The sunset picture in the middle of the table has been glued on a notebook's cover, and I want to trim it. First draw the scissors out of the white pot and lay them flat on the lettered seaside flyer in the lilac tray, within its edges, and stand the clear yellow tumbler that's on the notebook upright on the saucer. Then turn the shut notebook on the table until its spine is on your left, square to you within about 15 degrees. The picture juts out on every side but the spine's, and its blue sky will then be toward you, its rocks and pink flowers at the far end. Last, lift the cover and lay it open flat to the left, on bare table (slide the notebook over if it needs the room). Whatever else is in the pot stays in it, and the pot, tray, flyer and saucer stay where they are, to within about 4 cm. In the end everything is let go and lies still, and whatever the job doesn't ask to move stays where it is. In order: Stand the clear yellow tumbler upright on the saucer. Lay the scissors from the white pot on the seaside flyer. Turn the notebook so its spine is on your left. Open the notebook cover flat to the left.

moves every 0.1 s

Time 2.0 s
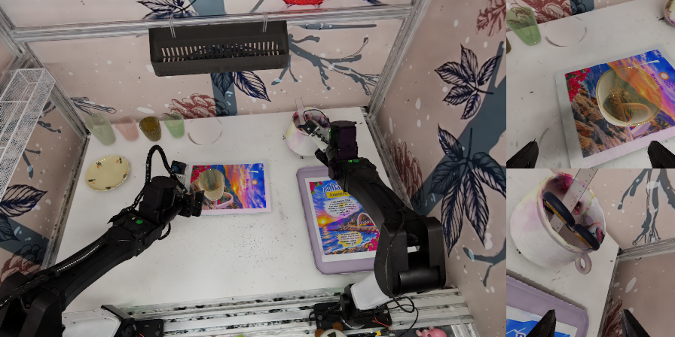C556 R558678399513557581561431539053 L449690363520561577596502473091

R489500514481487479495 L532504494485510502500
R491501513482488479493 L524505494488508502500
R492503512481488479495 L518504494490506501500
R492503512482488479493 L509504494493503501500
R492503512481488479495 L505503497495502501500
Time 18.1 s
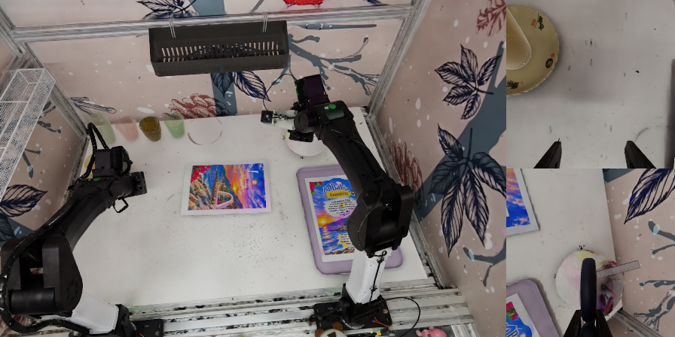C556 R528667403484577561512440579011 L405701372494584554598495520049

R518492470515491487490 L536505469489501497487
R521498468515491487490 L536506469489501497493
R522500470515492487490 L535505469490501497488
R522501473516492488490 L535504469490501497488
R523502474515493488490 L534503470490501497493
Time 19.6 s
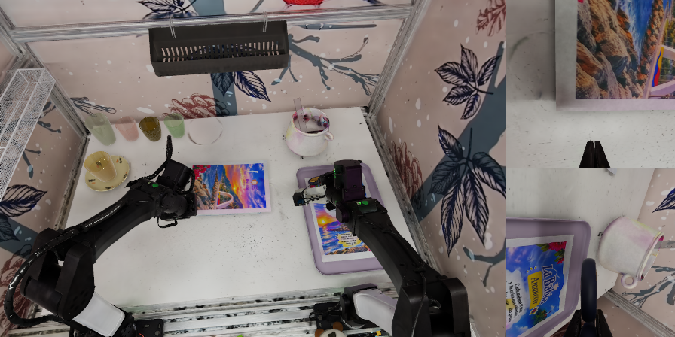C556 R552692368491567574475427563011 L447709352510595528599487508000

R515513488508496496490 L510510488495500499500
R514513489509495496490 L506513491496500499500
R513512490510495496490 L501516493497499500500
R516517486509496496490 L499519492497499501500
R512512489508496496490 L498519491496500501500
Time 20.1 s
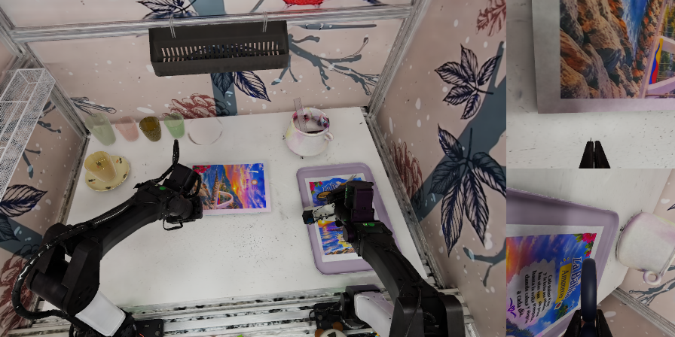C556 R558702361491565575471426561011 L450713351512596527599486508000

R508509495508496497490 L498516492497500501500
R505506499508496497490 L498512493
R504507499507497498490 L497511493
R504508499506497498490 L497510492497500501500
R504507499505498498490 L497510492497500501500
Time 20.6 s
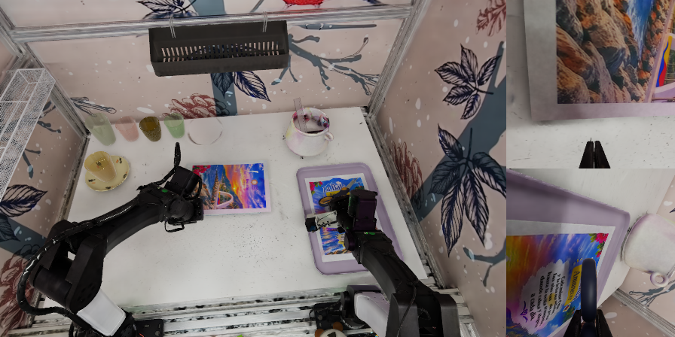C556 R560707360490563577468425558011 L450716352512595527599485508000

R503505499505498499490 L497509491496500501500
R502504500505498499490 L496508491496500501500
R502505500505499499490 L496507491496500501500
R502507500504499499490 L496506491497500501500
R502505499504499499490 L496506491497500502500
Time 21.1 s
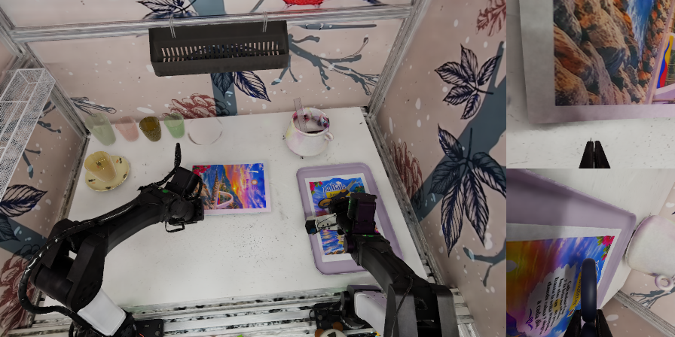C556 R560710360490563577467425557011 L451716352513595527599485508000

R502501500504499499490 L496506490496500502500
R502498500504499499490 L496504492497500502500
R503499499504500499490 L497503493497500501500
R503500498503500499490 L497503494
R503500498503500499490 L498501496
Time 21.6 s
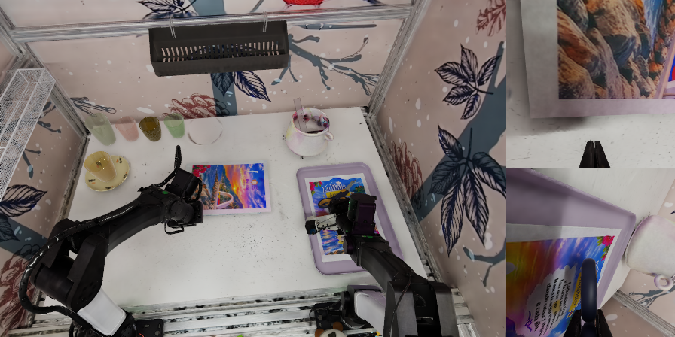C556 R560711360490561578467424556011 L450718350511596524599486508000

R502500498
R501497500
R500496501
R500497501 L501499501
L501498502
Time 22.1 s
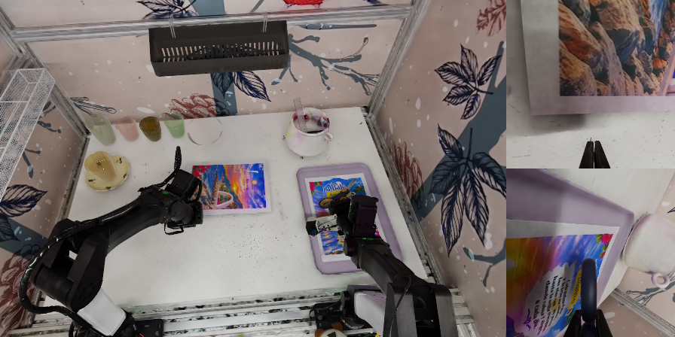C556 R561710360490560580466423554011 L450718349511597523599487508000

L501499502
L500499502
L501499502
L501499501
L501499501
L500499502
R500502499 L500499502
R500503499 L501499501
R500507499 L501499501
R500509500 L501499501
R500512501
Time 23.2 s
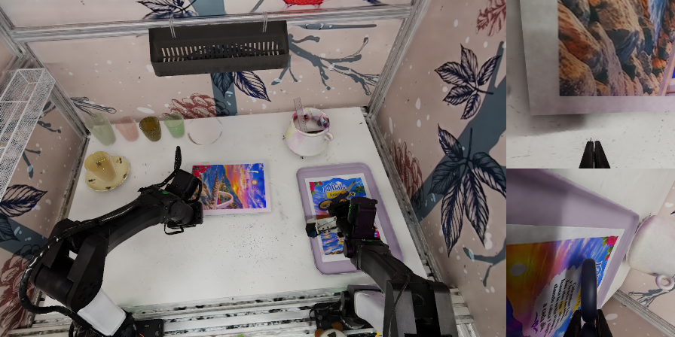C556 R561712359490561579466423555011 L450718349511597523599486508000

R500512502
R500508504
R500508502
R500508499
R500508497497501501490
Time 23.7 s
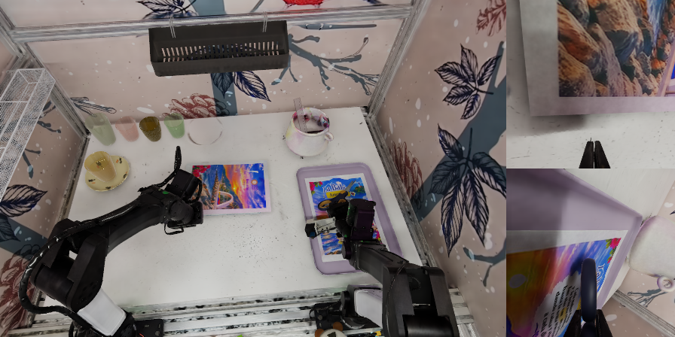C556 R561714360490558581466422552011 L450718349512596524599486508000

R499510494494502502514
R499513492492503503506
R500514486488504504512
R503512481486506504500
R504508476484506504511
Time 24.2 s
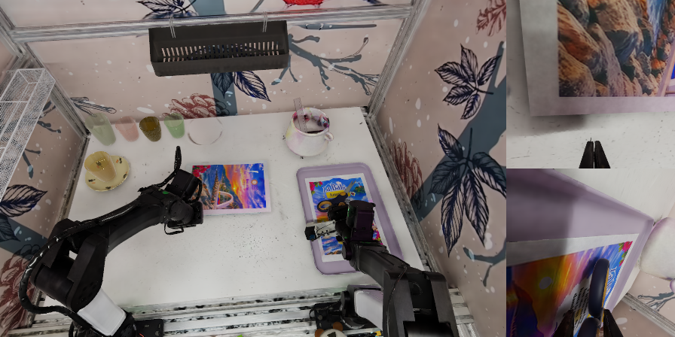C556 R561717356490564576469425559025 L450718349512596524599486508000

R504505474482507505508
R504506472481507505507
R505508470479508505500
R505506469478508506505
R504501470477509506500
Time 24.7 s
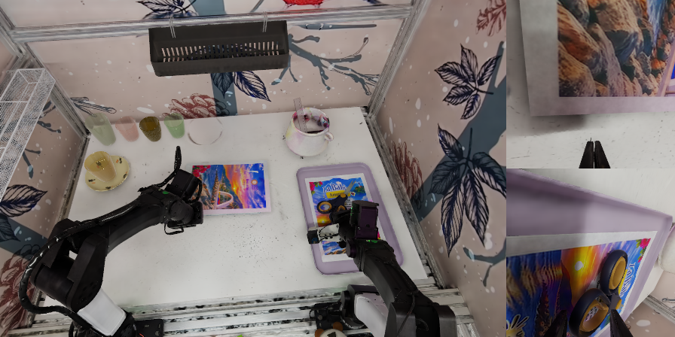C556 R562716349491575565477435572035 L450718349512596524599486508000

R502487476478510509500
R499479479478510512500
R488481492477510515500
R476489501476509518500
R476500500480507514500
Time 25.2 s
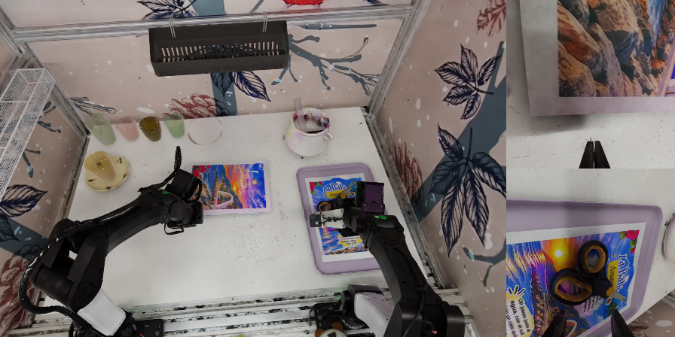C556 R560706350487585551492448585036 L450718349512596524599486508000

R472506504482505513500
R470504509485505512500
R465500521486505513500
R473500517489505511500
R473500516490505511505
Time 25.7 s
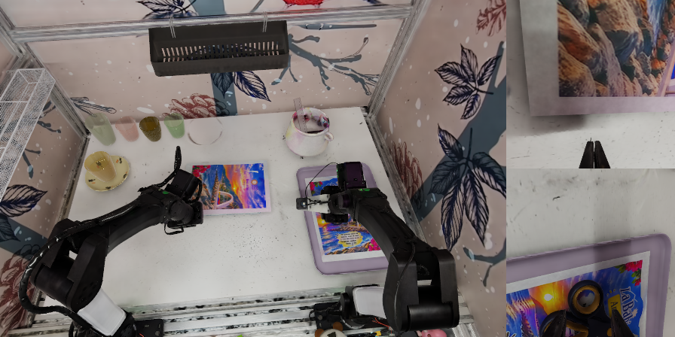C556 R550708357479590539501460592037 L450718349512596524599486508000

R471500518489505511505
R464500525488504513500
R471500517489504510500
R471501515489504511500
R469501515487504511500
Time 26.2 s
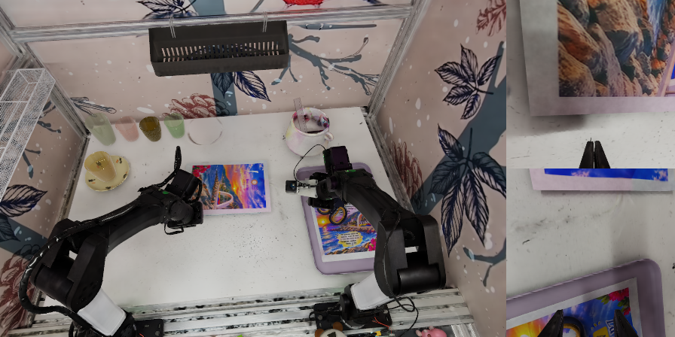C556 R540708367470590533509468594041 L450718349512596524599486508000

R463502522486504512500
R470502514488503510500
R470502512487503510514
R469502513486503511514
R463503521485503512507
